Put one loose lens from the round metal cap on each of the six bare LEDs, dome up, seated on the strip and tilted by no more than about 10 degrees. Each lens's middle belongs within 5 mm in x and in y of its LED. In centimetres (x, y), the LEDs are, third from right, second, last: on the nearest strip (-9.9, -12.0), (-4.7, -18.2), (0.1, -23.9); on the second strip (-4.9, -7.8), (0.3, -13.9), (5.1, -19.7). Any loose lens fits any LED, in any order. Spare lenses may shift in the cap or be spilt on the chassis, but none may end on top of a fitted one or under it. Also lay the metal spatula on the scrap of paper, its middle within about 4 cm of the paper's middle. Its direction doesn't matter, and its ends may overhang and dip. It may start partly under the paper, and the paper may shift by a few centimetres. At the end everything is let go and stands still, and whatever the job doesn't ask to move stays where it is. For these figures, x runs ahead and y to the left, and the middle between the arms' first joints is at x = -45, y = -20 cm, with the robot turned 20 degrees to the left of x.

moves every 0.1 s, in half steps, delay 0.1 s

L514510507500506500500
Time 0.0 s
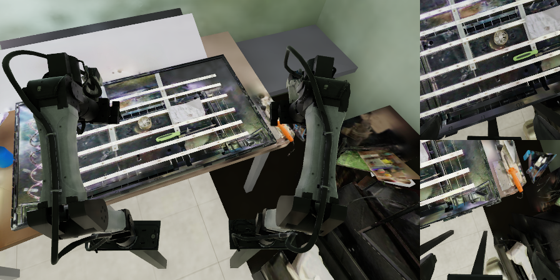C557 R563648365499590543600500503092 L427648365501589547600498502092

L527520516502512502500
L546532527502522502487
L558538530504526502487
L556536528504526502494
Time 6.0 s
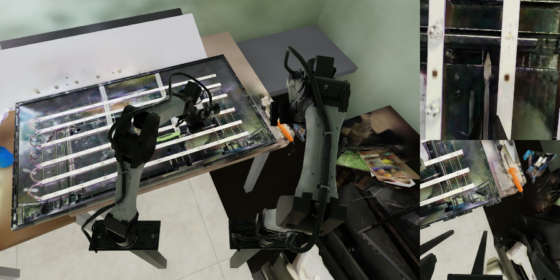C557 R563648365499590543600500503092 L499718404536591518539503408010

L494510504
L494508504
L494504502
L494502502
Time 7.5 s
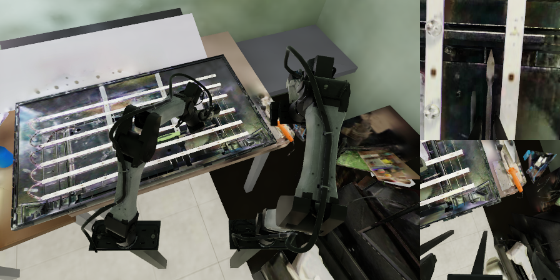C557 R563648365499590543600500503092 L498719404535592518539503408005

L500500500500500500495
L500498502502500500495
L500498500502500500495
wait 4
L502492500
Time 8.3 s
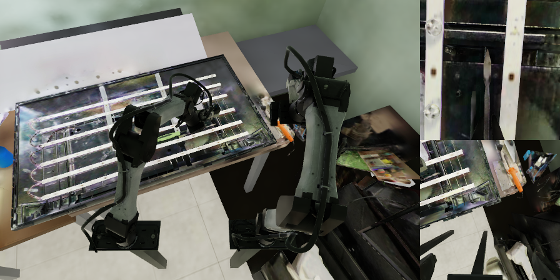C557 R563648365499590543600500503092 L498719405534592518539504408005

L502484498502500496495
L504472500504500494495
L506460500506500494495
L506446500509500493495
L508432501511500491495
L510416503515502489495
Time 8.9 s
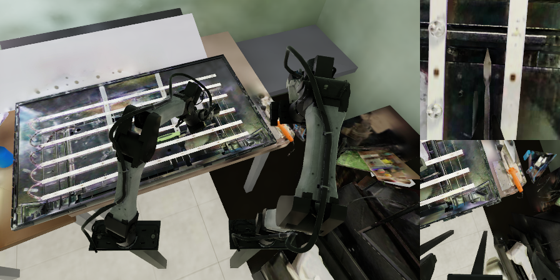C557 R563648365499590543600500503092 L498718405535592520539505408005

L510412503515502489495
L501410508511498491495
L495410516509494493495
L481420545509490493495
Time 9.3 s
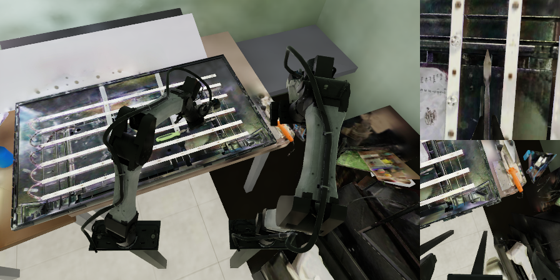C557 R563648365499590543600500503092 L499710406536591522539507408005

L471430568511488493495
L458448577508486495495
L452484577502486496495
L453512571496488500495
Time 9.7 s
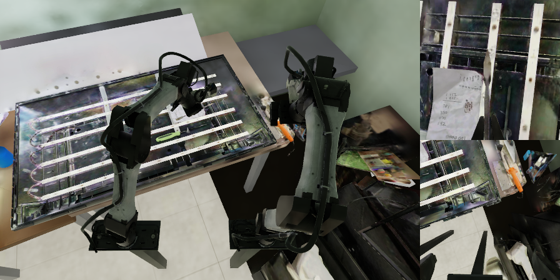C557 R563648365499590543600500503092 L494699418537588531546512412005

L455516569494490500495
L459524561494492500495
L466530554496494500495
L480526531496496500495
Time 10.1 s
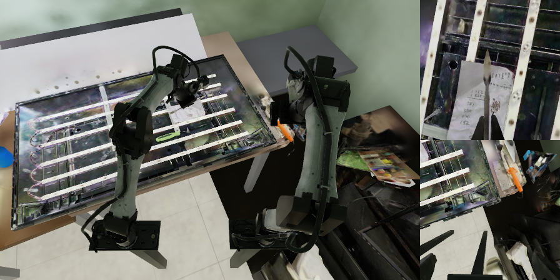C557 R563648365499590543600500503092 L487703428533589531551510415005

L489536513492500499495
L494536504490500499495
L494536504492500499495
L494530502492500499495
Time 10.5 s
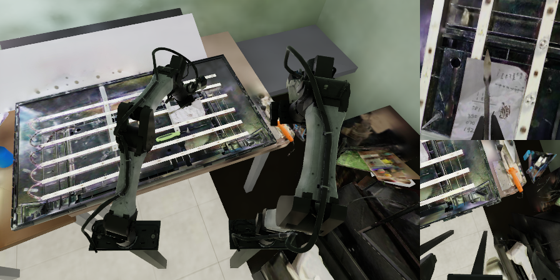C557 R563648365499590543600500503092 L486709429532591527552508415005

L494526500494500500495
L494522502494500498495
L494522502494500498495
L494526502494500498495
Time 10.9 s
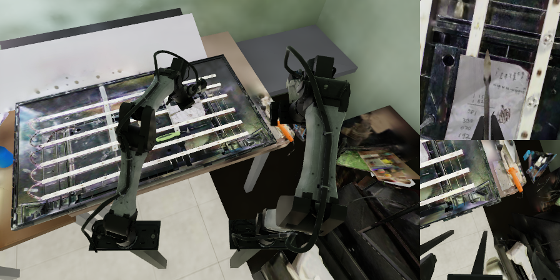C557 R563648365499590543600500503092 L486712429531592525552506415005

L494524502494500498495
L494522500494500498495
L494518502
L496514502
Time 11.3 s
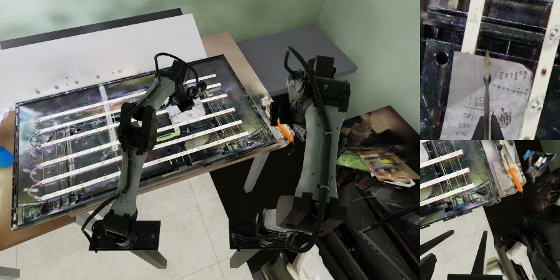C557 R563648365499590543600500503092 L486715429531592523552504414005

L496510502
L496508502
L496506502
L496508502
L496506502
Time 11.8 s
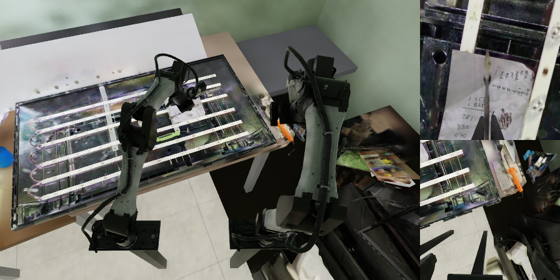C557 R563648365499590543600500503092 L485715429531592523552503415005

L498504502
hold
hold
hold
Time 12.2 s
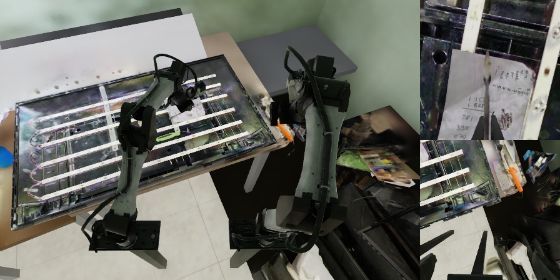C557 R563648365499590543600500503092 L485715429533592522552503414005

hold
L498502500500500502514
L498502500500500502510
L498498500500500502507
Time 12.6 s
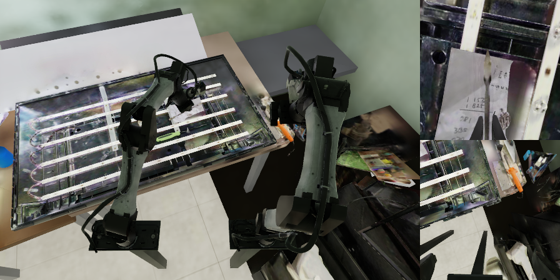C557 R563648365499590543600500503092 L485716429532592522552502414016

L500494500
L500494502
hold
L500490500
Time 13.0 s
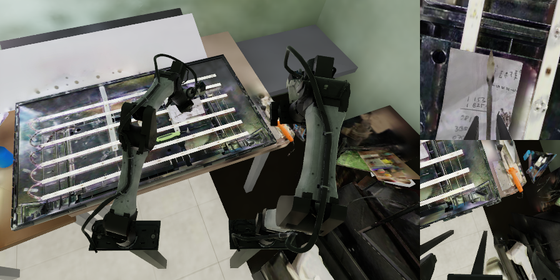C557 R563648365499590543600500503092 L485716429532592522552503414015

L502482502504500500500
L502472504506500498500
L504464504508500497500
L504450506510500497500
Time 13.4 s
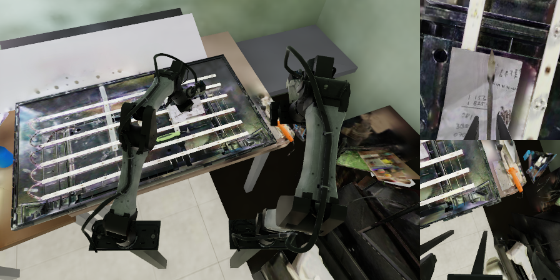C557 R563648365499590543600500503092 L485715429532592522552503414015

L504438506514500495500
L496420504514486495506
L486406499513470493506
L459410485511456491500
L438426475509448489500
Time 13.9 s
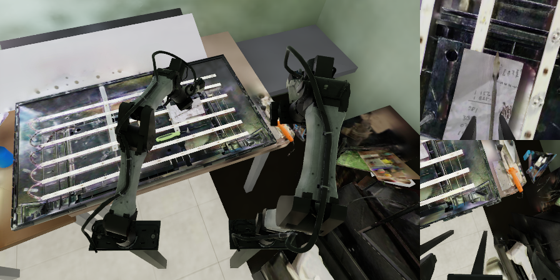C557 R563648365499590543600500503092 L483709429531590529559506419020

L416448464505444490500
L409464461501442490500
L438472469501458492500
L442472470503458492500
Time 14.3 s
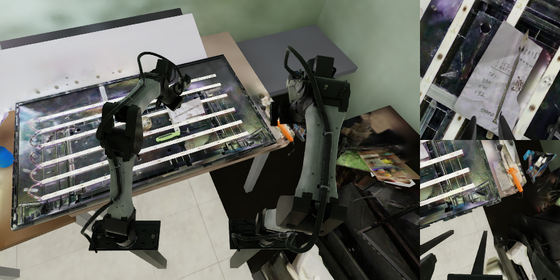C557 R563648365499590543600500503092 L470706425525589537578504437020

L436470467505456492500
L448468470505464492500
L438464473507460492500
L432468469507456492500
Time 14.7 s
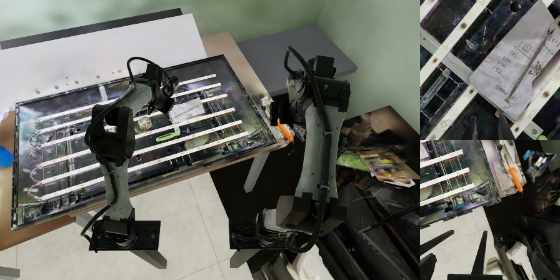C557 R563648365499590543600500503092 L462705422520588542587503452020

L448474470505464492500
L440472470505460492500
L434474467505456492500
L448474470504464494500
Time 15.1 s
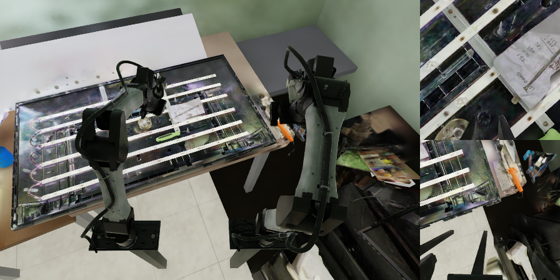C557 R563648365499590543600500503092 L452705418515588545595500469020

L444476472506460494500
L446480472507460492500
L452484470505464492500
L460492475502470494500
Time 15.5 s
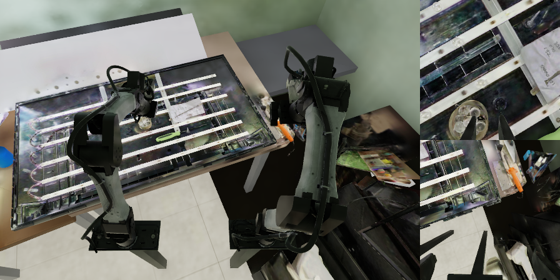C557 R563648365499590543600500503092 L443705415508588547599498486020

L472500478500478496500
L480504478498482498500
L481504481498486498500
L487506483498490500500
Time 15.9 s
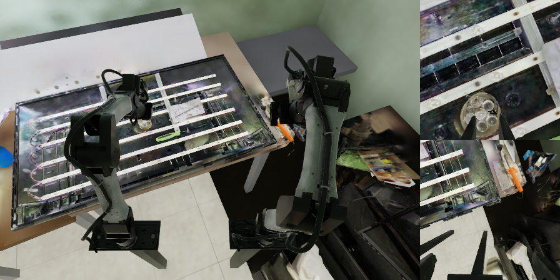C557 R563648365499590543600500503092 L440707413506589546600496494020

L491510483498492500500
L493514483496494500500
L495520484496494500500
L495524486494494500500
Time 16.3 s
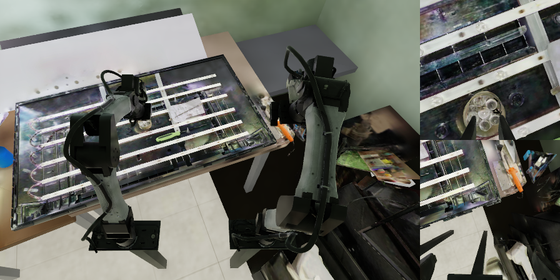C557 R563648365499590543600500503092 L439708413505589546600497495020

L495524484494494500500
L495522486494494500500
L495518486496494500500
L495518486496496500500
L495518486496496500500
L497518486496496500500
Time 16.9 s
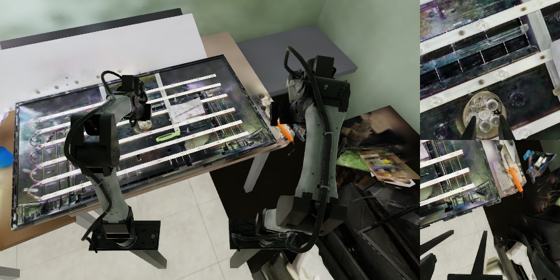C557 R563648365499590543600500503092 L439709412505589545600497496020

L497512488496496500500
L498506494
hold
hold
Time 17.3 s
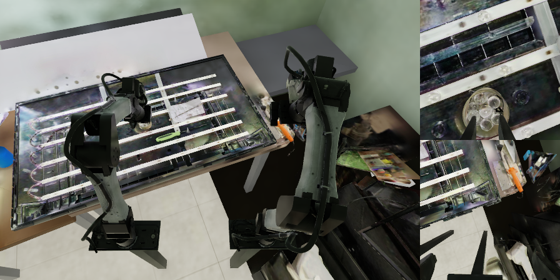C557 R563648365499590543600500503092 L439710411504590543600496498020

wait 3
L500504502
L498510504
L498510504500498502500
L498516502
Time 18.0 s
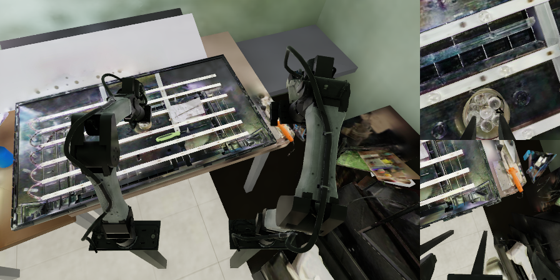C557 R563648365499590543600500503092 L438711411504590544600497498020

L498518500496498502500
L500520498
L500518498
L502512498
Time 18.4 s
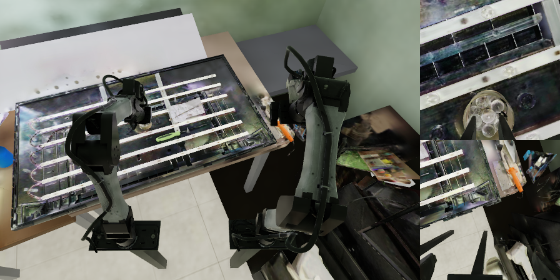C557 R563648365499590543600500503092 L438713411503590543600497499020

L502508498
L502506500
L502504500
L502504500
L502504500
L502504500
hold
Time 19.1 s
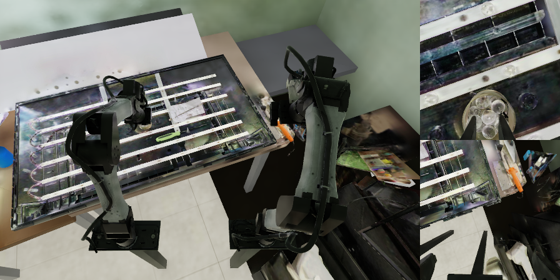C557 R563648365499590543600500503092 L438714411503590542600497499020

hold
hold
hold
L502500500498502500489
L500500500498502500489
